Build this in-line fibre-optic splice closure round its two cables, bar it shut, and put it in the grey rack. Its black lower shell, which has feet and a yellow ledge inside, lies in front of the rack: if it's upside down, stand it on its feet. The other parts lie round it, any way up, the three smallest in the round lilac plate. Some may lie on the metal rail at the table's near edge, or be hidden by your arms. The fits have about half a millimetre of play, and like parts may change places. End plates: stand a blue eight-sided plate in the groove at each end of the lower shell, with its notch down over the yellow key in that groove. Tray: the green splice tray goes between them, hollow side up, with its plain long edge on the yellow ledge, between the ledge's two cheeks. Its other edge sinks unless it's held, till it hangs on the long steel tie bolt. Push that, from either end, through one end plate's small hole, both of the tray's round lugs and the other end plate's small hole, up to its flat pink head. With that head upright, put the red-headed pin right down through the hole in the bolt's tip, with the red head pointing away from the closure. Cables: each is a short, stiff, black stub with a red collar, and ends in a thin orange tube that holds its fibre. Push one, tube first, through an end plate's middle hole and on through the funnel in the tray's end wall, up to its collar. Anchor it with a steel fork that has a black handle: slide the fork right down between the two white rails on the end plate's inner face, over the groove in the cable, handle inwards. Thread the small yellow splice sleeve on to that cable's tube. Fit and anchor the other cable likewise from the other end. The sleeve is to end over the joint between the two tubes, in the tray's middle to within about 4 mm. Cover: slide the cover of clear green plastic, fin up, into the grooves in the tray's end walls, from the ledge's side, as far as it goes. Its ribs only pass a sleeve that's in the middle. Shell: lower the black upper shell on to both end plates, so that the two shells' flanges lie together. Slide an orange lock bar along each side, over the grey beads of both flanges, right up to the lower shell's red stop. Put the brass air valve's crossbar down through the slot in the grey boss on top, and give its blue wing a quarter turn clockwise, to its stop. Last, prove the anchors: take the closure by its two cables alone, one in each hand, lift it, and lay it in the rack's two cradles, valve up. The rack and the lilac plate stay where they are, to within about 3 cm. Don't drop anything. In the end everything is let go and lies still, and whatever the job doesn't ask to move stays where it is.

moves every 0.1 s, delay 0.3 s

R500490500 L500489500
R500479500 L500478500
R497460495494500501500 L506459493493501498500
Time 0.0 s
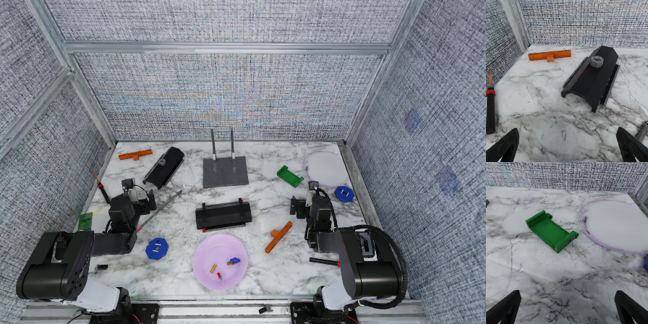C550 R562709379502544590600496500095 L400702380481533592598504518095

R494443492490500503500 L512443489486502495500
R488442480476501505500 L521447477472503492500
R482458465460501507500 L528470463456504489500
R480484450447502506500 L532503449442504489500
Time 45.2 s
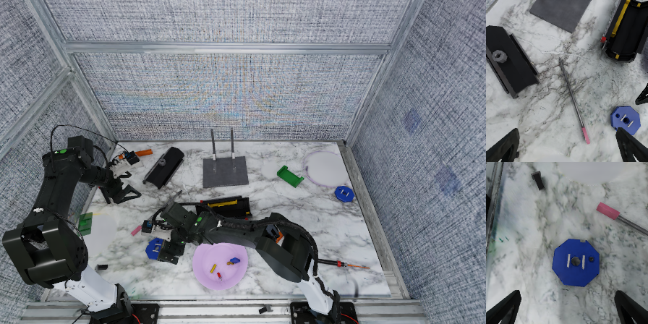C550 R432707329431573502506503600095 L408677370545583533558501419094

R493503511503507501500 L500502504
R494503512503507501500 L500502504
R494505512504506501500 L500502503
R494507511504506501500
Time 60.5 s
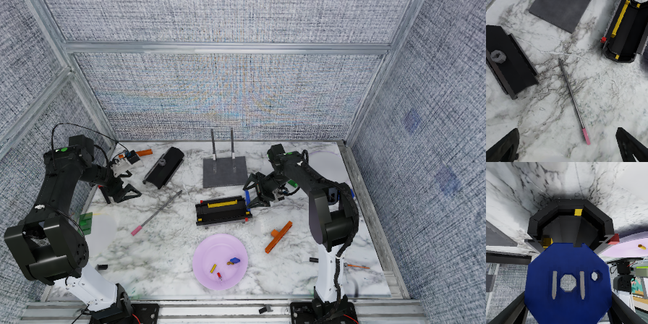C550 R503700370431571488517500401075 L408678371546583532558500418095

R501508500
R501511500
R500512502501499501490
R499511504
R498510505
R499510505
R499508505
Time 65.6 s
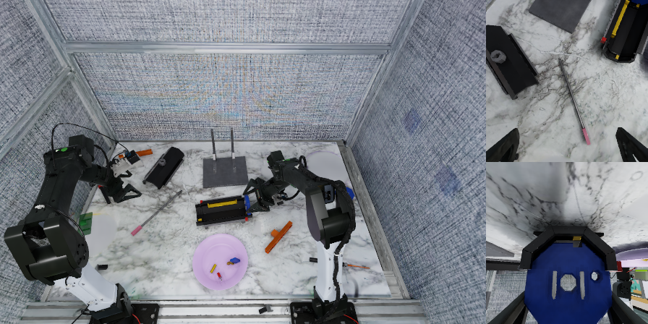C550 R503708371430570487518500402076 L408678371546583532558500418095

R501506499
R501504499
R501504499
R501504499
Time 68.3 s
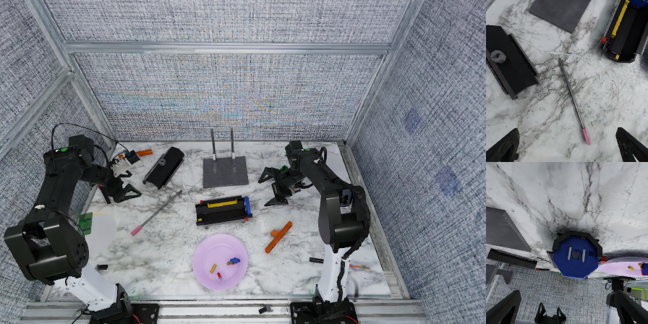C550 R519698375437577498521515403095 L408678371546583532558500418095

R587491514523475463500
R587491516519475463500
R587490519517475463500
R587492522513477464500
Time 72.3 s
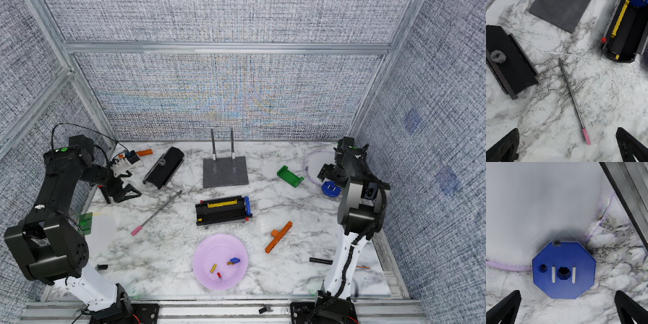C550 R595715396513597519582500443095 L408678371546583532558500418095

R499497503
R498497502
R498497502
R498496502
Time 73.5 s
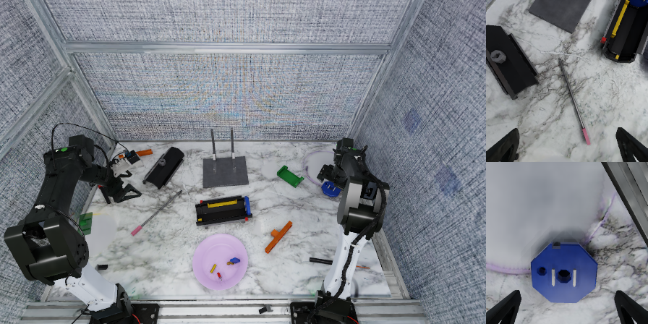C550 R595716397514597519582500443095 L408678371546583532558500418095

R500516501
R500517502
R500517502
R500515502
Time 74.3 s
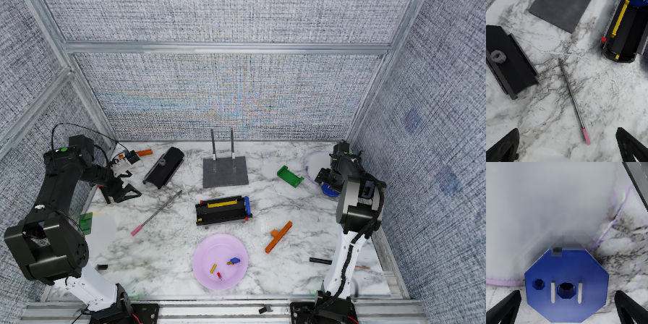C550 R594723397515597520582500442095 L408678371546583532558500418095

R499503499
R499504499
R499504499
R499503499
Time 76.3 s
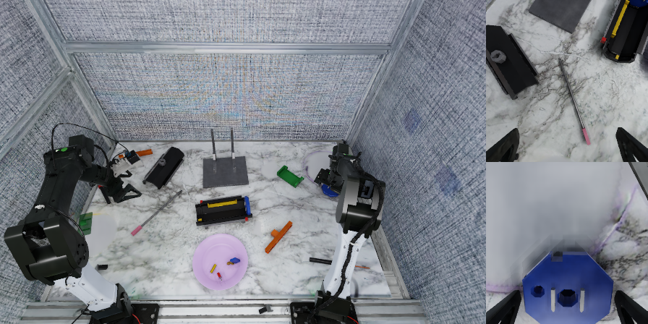C550 R594724397515597521582500442095 L408678371546583532558500418095

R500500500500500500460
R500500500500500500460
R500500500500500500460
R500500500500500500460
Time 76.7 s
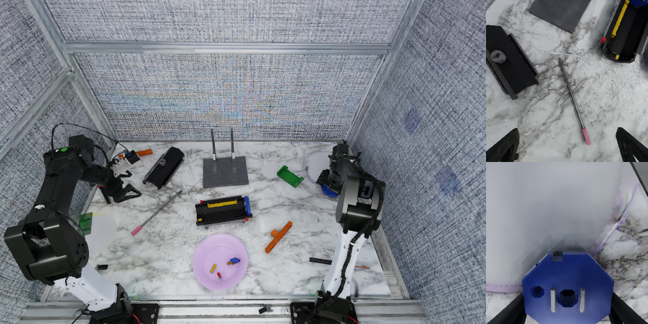C550 R594724397515597521582500442076 L408678371546583532558500418095

R500500500500500500460
hold
hold
hold
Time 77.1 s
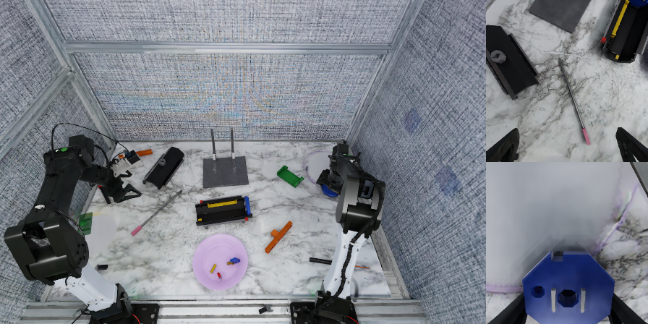C550 R594724397515597521581500442075 L408678371546583532558500418095

hold
R500488500 L509499494501503502460
R500477500 L519499489502506504460
R492456496500501502490 L534498477504514510462
R485437494501502504490 L547493469508521516482
R472420489503504508490 L552488465514528523491
R461407482505505512490 L551487464518531527500
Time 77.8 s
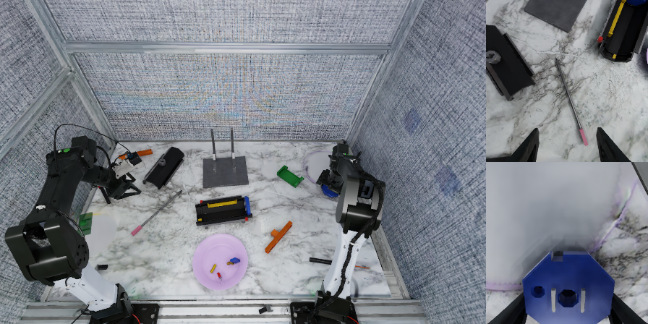C550 R594723397515597519581499442075 L411679369546584529555499417052

R450405475505508518490 L546490467521532528500
R442411469504511522490 L541493470523532528500
R433426462500513526490 L538495474525531527500
R427439457496514529490 L538494477528531525500
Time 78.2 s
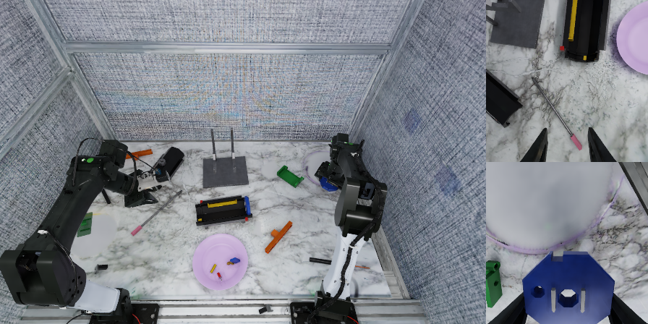C550 R588711395511598517580502440075 L429676358540588525529514405038

R422449454493514531490 L541492480531531522500
R419453454492514531490 L543490482533530519500
R418458453491513531490 L548490484534529515500
R416465452488512530490 L553491486535527511500
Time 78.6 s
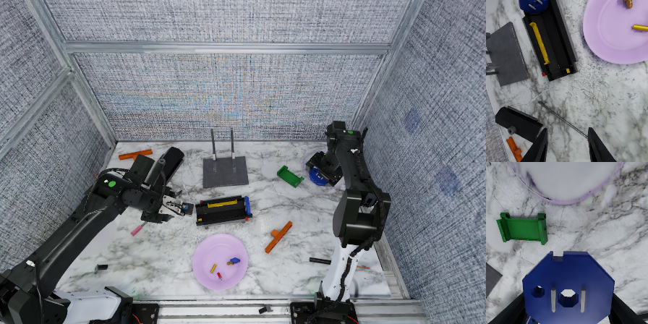C550 R568689387491598518570519431075 L449674344529590532479538410038

R416475450485509528490 L553496493529521506500
R417481452483507527490 L552499499522515501500
R418488453483503524490 L539505514515507499500
R419490455484500522490 L529514523511502498500
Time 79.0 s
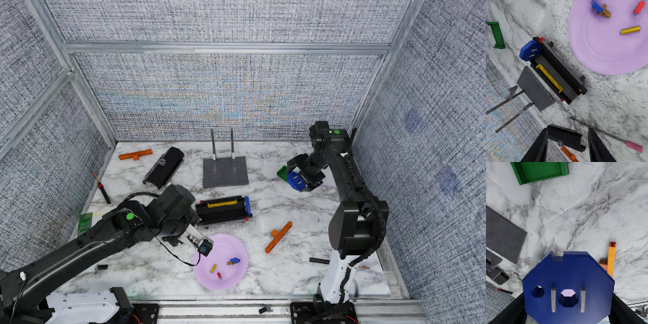C550 R543681375468594511556528422075 L467675333531584544441553439038

R422493459486497518490 L518515524508499498500
R425496462489494516490 L514511522507498497500
R433500467492491512490 L510504520506498496500
R441506471494490509490 L508501517505498496500
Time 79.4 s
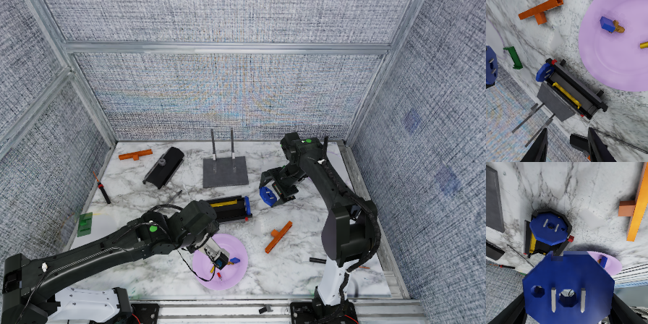C550 R517684361452587491552520417075 L478680333534580548433557453038

R452509478496490507490 L505499513505498497500
R461512482497491506490 L503499510504498498500
R471509487498493505490 L502499508504498499500
R478504490499494505490 L501499507504499499500
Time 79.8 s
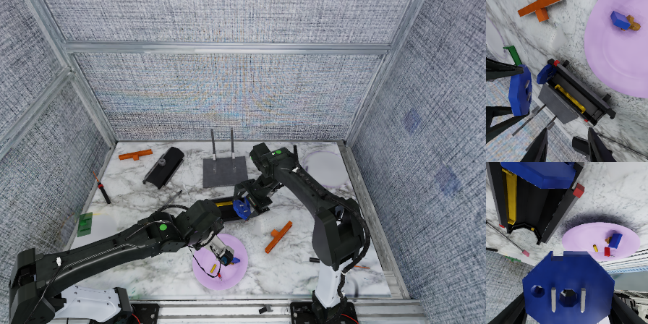C550 R498686351448583480559518421075 L481683336535579550434559454038

R484500492499496505490 L500499507503499499500
R488498493498497504490 L500499507503498499500
R492496494498498504490 L500498507503498499500
R494494495498498504490 L501498506503498499500
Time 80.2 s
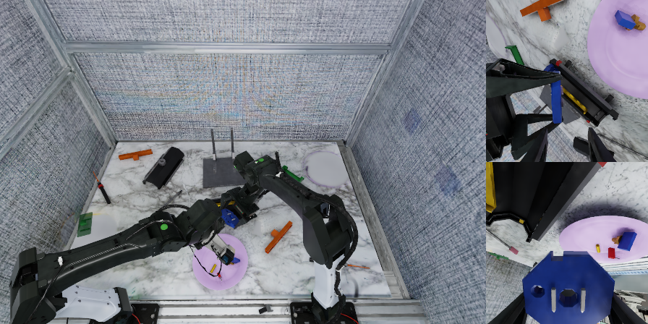C550 R488693346449582474566518427075 L481683337536578551434560454038

R496492496498499504490 L500498506503498499500
R497492495498499504490 L500498506503498499500
R497492495498499504490 L500498506503498499500
R497492495498499504490 L500499506503498499500
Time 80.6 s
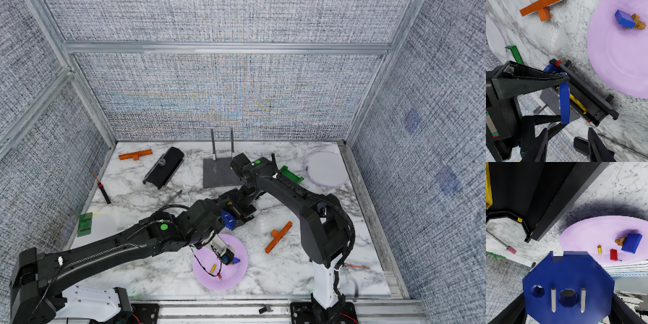C550 R486694346449582473567518428075 L481683337536578551434560455038

R497492495498499504490 L500499506503498499500
R497492495497499504490 L500499506503498499500
R498493495498499503490 L500499505503498499500
R499493496498499502490 L500499505
R499493496 L500499505
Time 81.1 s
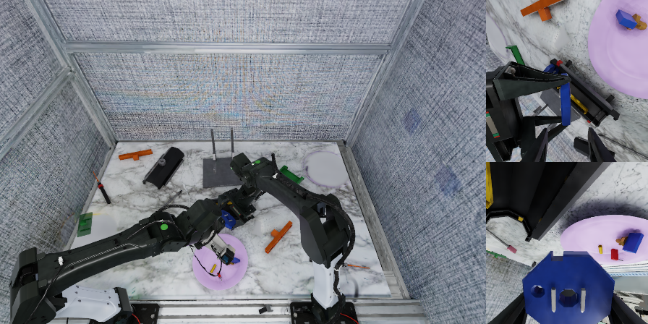C550 R486694346449582473567519428075 L482683337536578551434560455038

R499493496 L500499504
R499493496 L500499504
R499493496 L500499504
R499493496 L500499504
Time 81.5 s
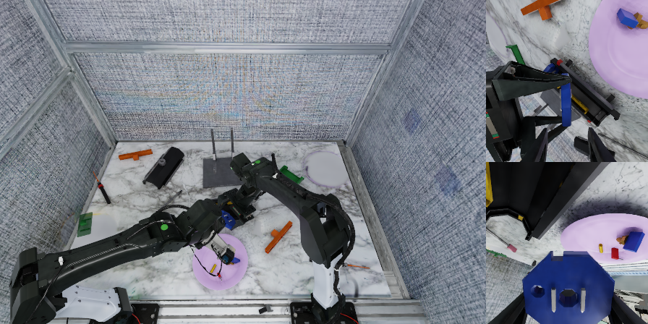C550 R485694345448581473567519428075 L482683337536578552434560455038

R499493497 L500499504
R499494498 L500499504
R499495500 L500499504
R499496500 L500498503
R499496500 L501498502
R499496501 L501498501
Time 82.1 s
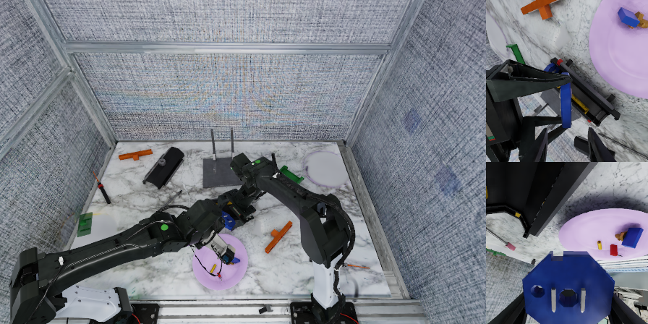C550 R485693344448580471567518428075 L482683337536578552434561455038

R499496501 L500499501
R499496501
R499496501
R499496501
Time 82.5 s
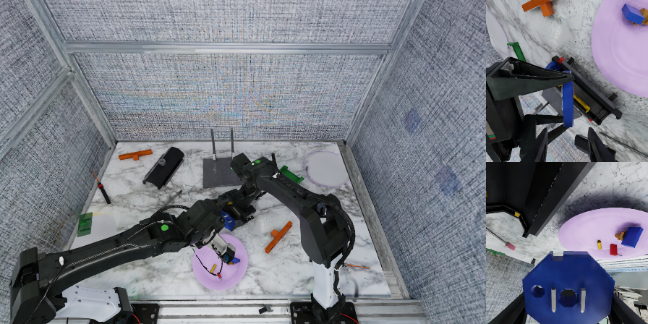C550 R485693344448580471567518428075 L482682338536577554435561455038

R499497501
R499498500
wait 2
L501503503500500499500
L502507506500501498500
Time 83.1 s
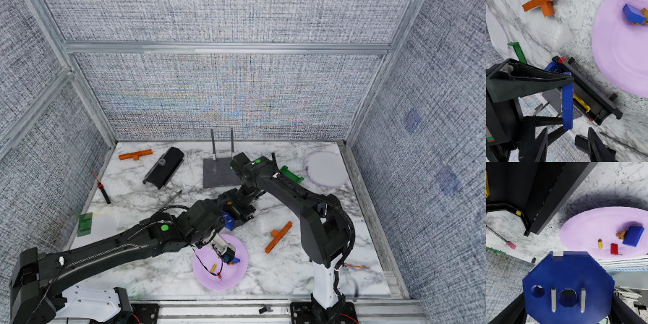C550 R485692344447580471567518428075 L482682338536576554435562455038

L503510509
L506510510
L509510508
L510511507
L509509506
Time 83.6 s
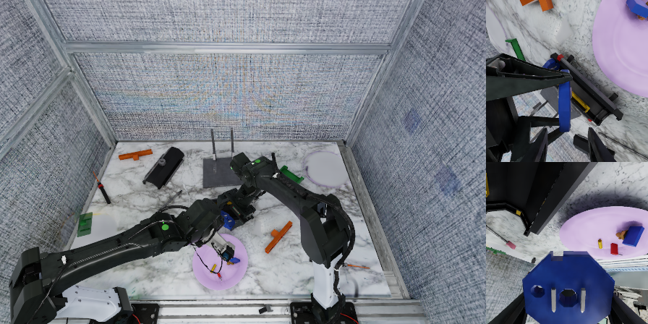C550 R485692344447580471567518428075 L481685341535576555436562455038

L508508505
L506505503
L505503501
L504502500
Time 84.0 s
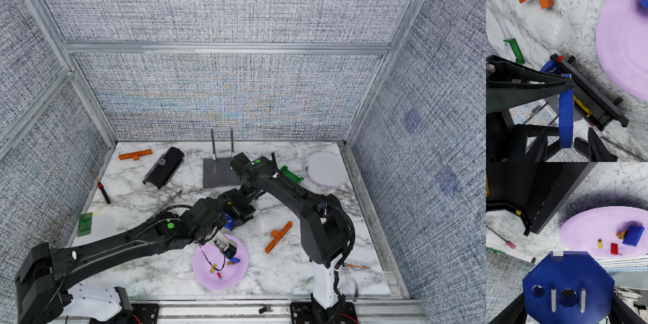C550 R485692344447580471567518428075 L483687343536576555436563455038

L503502499
L503503499
L503503499
L503503499
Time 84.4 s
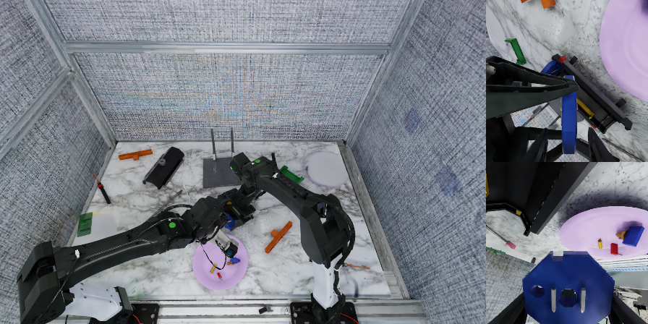C550 R485692344447580471567518428075 L483688344536575555437563455038

L503503499
L503503498
L502502499
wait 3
L501500500500500500462
L501500500500500500462
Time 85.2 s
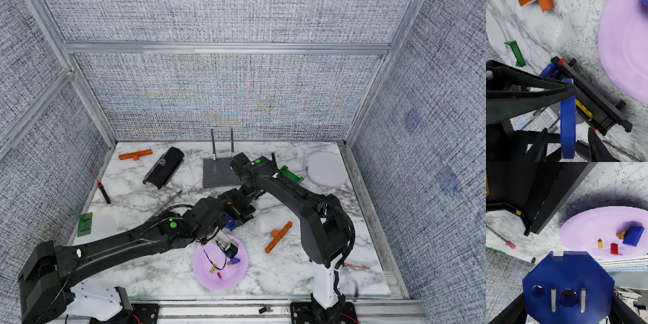C550 R485692344447580471567518428075 L484688344537576554436563456038

L501500500500500500483
L501500500500500500489
L501500500500500500489
L501500500500500500489
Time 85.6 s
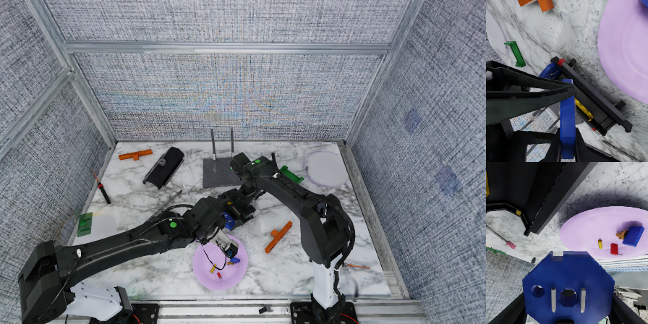C550 R485692344447580471567518428075 L484689344537576554436563456012

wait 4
R500500501500500500521
R500501502500500500521
R500501502500500500519
R501502502 L500496500
R507493505 L500495500
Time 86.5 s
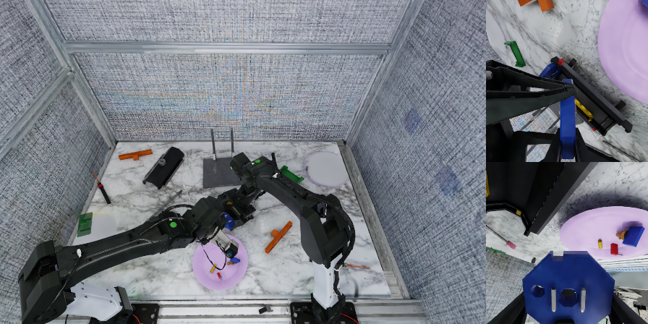C550 R485692344447580471567519428085 L484689344536576554436562455012

R513485508 L500495500
R525476512505496502500 L500495499
R536473513509491504500 L500495500
R542481509516482508500 L500495500
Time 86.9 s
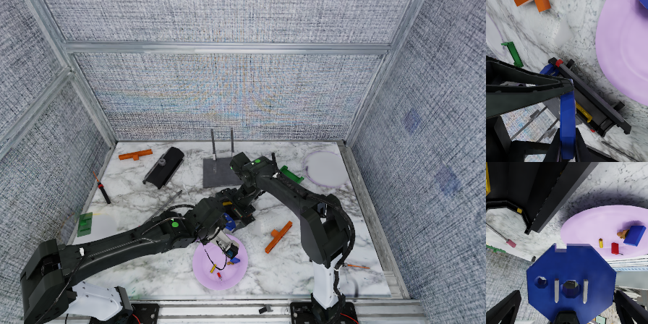C550 R485691345446579471568520429095 L484690344536577553435562455012

R540486504522474511500 L500495500
R534492499527467513500 L500495500
R530499497529464513500 L500495500
R528504497531464512500 L500495500
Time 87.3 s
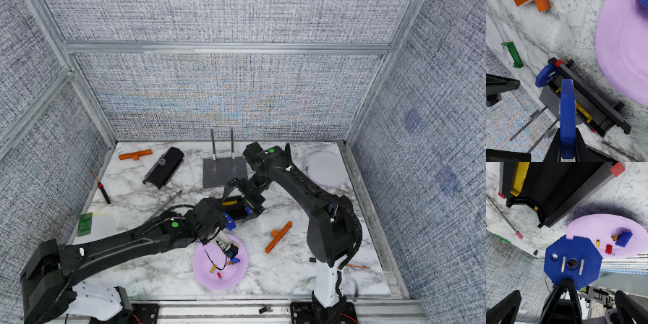C550 R493683350443578476572534439095 L484690344536577553435562455012

R527506499532464512500 L500495500
R525505501534464513500 L496495503498495497490
R523504504536464513500 L492495506495490495490
R523504504538465513500 L487495509489480492490
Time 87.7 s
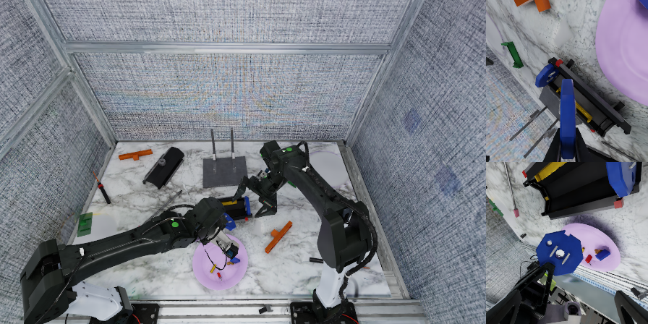C550 R503681350439576480579557477095 L484690344536577553435562455012

R522504504539465512500 L484494511484473490490
R522504504540466511500 L483495511480466488490
R522504505541466511500 L482500509476461487490
R523505504541467510500 L480505506474458488490
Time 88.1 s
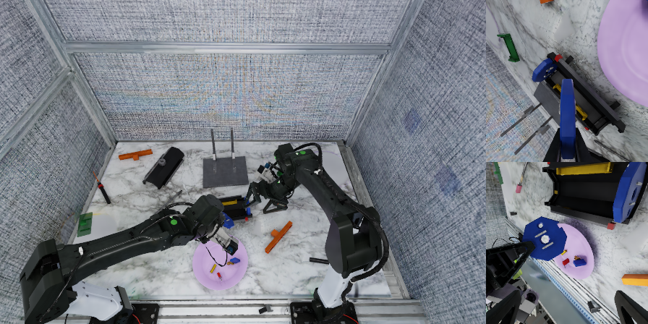C550 R510682350435574484571567523095 L482689345534578553443562446012

R523505504542468509500 L480505504473456488490
R523504504542470507500 L481504503473455488490
R524504503542471506500 L481503501474454489490
R525504503539475505500 L481504500475453490490
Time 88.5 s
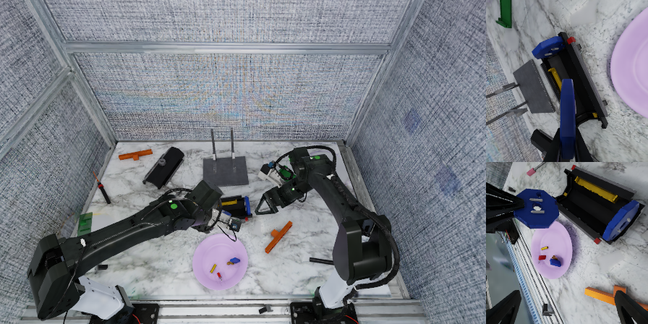C550 R518682352431572492550555567095 L478686350526583549476555420012

R526505502536478504500 L481504499475452491490
R528505502529485502500 L481504500476451492490
R529505502523491501500 L481504500476450492490
R525504502514497501500 L481504499477450494490
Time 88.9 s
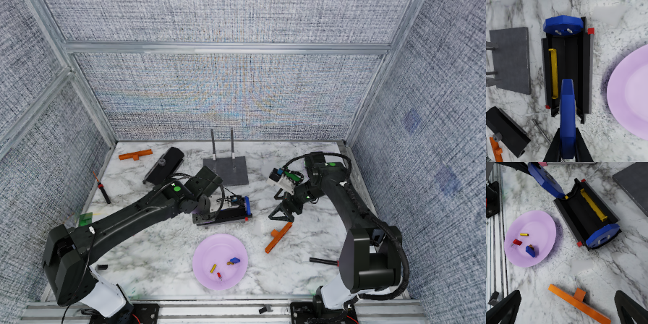C550 R526683353427569503526524594095 L474685353518590540521536409012

R521505501507501501500 L481504498478450495490
R515504500502502502500 L481505499479450496490
R511505499499503502500 L481505499479449497490
R507504498498503502500 L480506499479449499490
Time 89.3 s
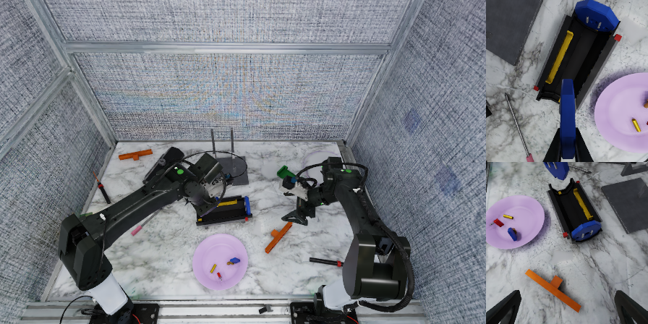C550 R535683354427567514519500598095 L471684357511595528564515425012

R503504497497502502500 L480506499480449500490
R502504497497501502500 L479509498481451502490
R501504497496501502500 L478510497482454503490
R501504497496502502500 L476516499484461503490
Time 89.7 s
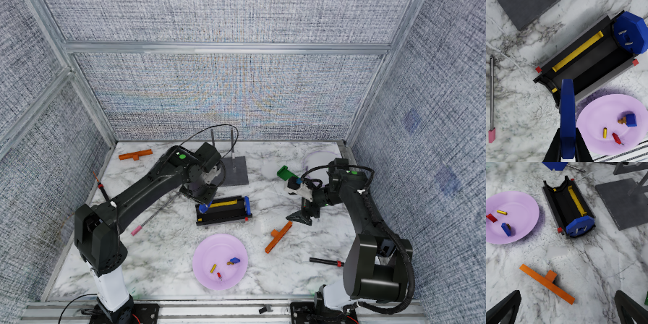C550 R538684355427567517520497598095 L468684360507598517592500462012

R501504497496502502500 L475522500487468504490
R501504497496502502500 L480527497490479504490
R501504497496502502500 L487532494492488504490
R501504497496502502500 L492531492493494504490
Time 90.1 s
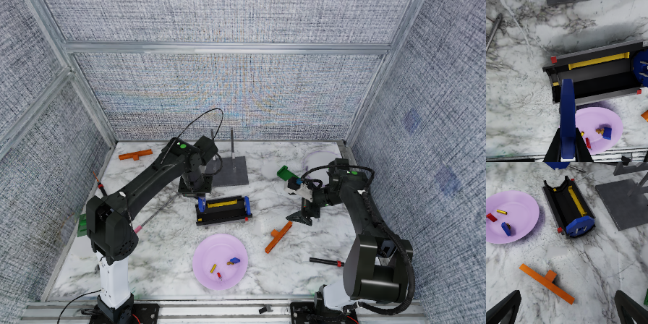C550 R538684355427566517520496598095 L463686364504600507600496504012

R501504497496502502500 L495525495496497503490
R501504497496502502500 L496515497497498502490
R501503498497501502500 L495511496497498503490
R501502499497501502500 L494507495497498503490
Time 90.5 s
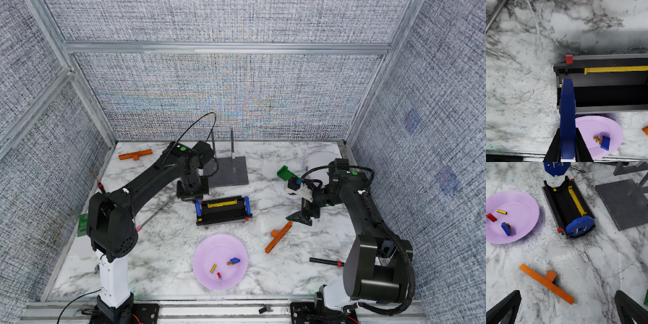C550 R538684355427566517520496598095 L460694364502600502599498517012

L493507493496499503490
R500502499 L493507492495499504490
R500502498 L493507492495499504490
R500502499 L492507492495499504490
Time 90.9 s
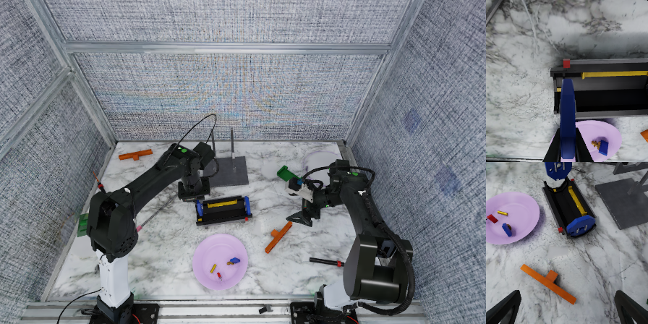C550 R538684355427566517521498598095 L461695365503600504598496518012

R500502499 L492507492495499504490
R500502499 L492507492495499504490
R500502498 L492507492495499504490
R500502498 L492507492495499504490
R500502499 L493507492495499504490
R500502499 L493506493496499503490
R500502499 L494505495497500503490
R500502499 L495503496
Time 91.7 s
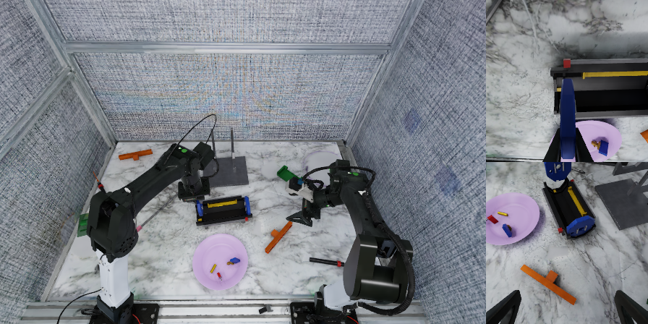C550 R538684355426565517521498598095 L461695364503600503598497518012

R500502499 L496502497
R500502499 L496502498
R500502500 L496502498
L496502498
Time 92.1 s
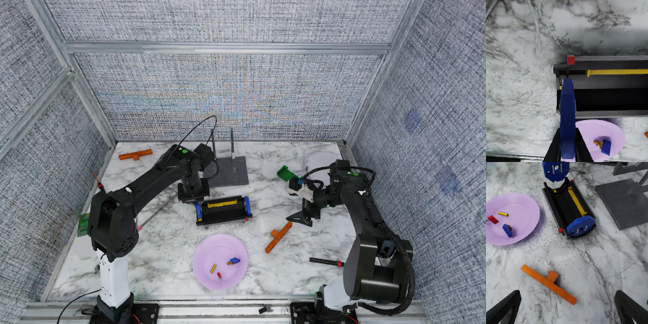C550 R538684354426565517521498598095 L460696363502600501598498518012

L496502498
L496502498
L497502498
L497502499
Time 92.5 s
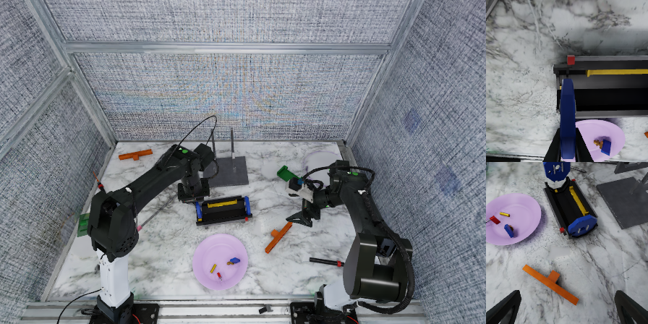C550 R538684354426565516521500598095 L460696363501600501598498518012

L498502499
L498501500
hold
hold
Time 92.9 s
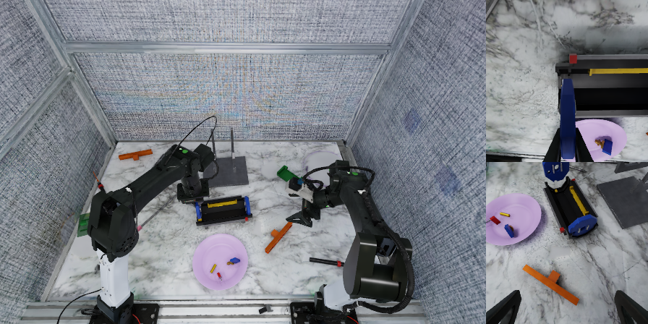C550 R538685354426565516521500598095 L460697363500600500598500518012

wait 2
L499504500
L498508501
L498511501
L500511504
L501509505
L503507506
L503504506
L503501506
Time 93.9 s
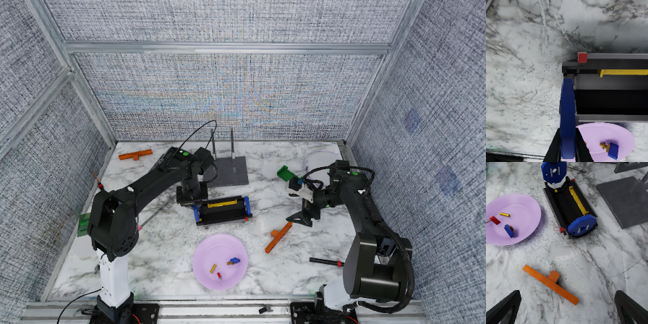C550 R538684354426565516521500598095 L458700361498600497598502519012

L503500505
L502500504
L502500503
L501500502
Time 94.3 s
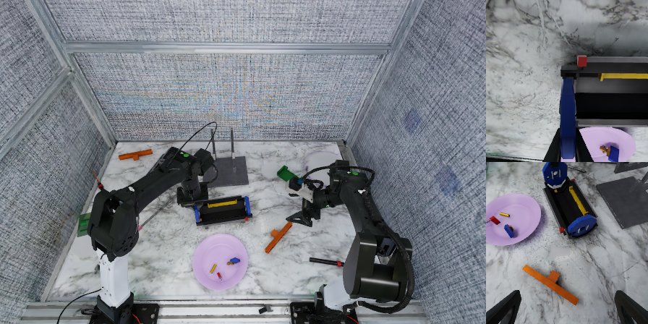C550 R538684354426565516521500598095 L458702362499600498598501519012

L501500502
L501500502
L501499502
L501499502
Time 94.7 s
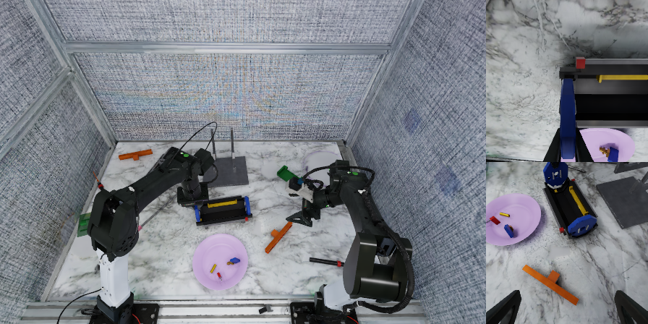C550 R538684354426565516521500598095 L458702362499600499598501519012

L501499502
L501499502
L501499502
L501499501
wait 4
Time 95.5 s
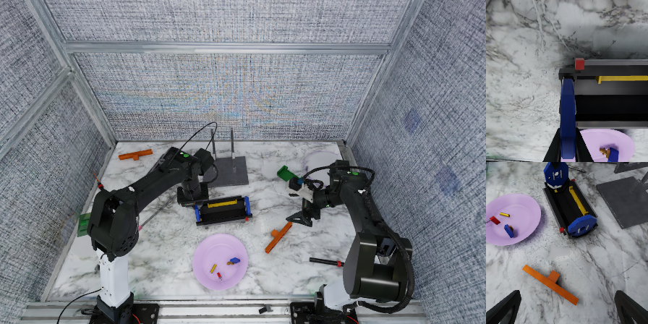C550 R538684354426565516521500598095 L458702363499600499598501519012

L501499500
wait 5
L501502500499500500509
L501505500
L501507500
L501510500
L501511500
L501511500
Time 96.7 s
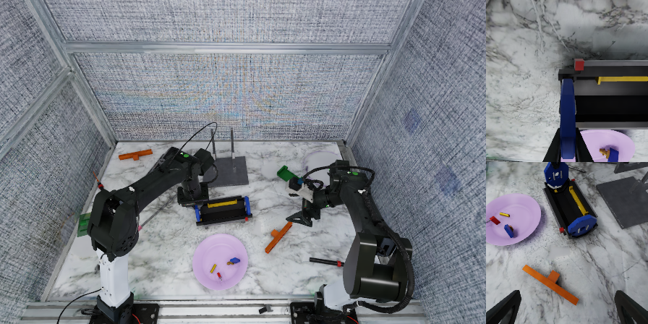C550 R538684354426565516521500598095 L458702363500600500598500518012

L501511500
L501512500
L501512500
L501512501
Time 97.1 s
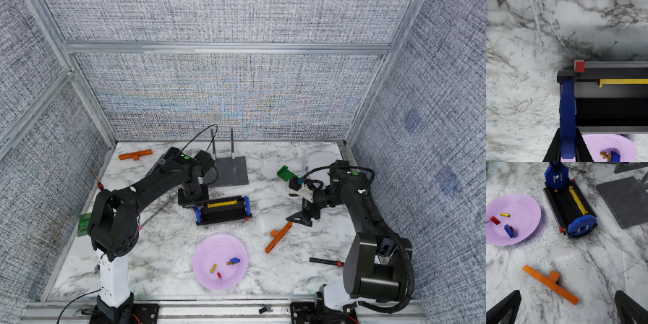C550 R538684354426565516521500598095 L459705363500600499598500518012

L501509501
L501507501
L501506500
L501505500
